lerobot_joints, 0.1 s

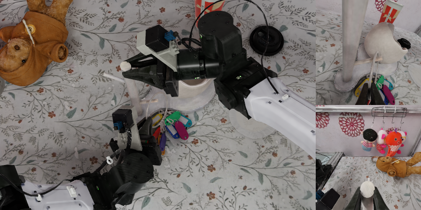R joints 34 102 69 14 -54 -13, 315 82 248, 0 98 -18, 100 0 -1, 20. L joints -61 93 22 45 -43 -37, 264 57 84, 91 -24 -34, -15 -95 28, 4. Camera -12 -3 893, 37 4 -93, 2 -100 -4
{"right_j1.pos": 33.9, "right_j2.pos": 102.2, "right_j3.pos": 69.0, "right_j4.pos": 13.9, "right_j5.pos": -54.1, "right_j6.pos": -13.1, "right_grip.pos": 21, "left_j1.pos": -61.2, "left_j2.pos": 93.4, "left_j3.pos": 22.1, "left_j4.pos": 44.5, "left_j5.pos": -42.6, "left_j6.pos": -36.5, "left_grip.pos": 4}

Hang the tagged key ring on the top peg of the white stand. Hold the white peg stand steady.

{"right_j1.pos": 33.8, "right_j2.pos": 102.1, "right_j3.pos": 68.5, "right_j4.pos": 13.9, "right_j5.pos": -54.1, "right_j6.pos": -13.1, "right_grip.pos": 17, "left_j1.pos": -68.0, "left_j2.pos": 90.5, "left_j3.pos": 31.8, "left_j4.pos": 23.7, "left_j5.pos": -55.2, "left_j6.pos": -45.3, "left_grip.pos": 0}
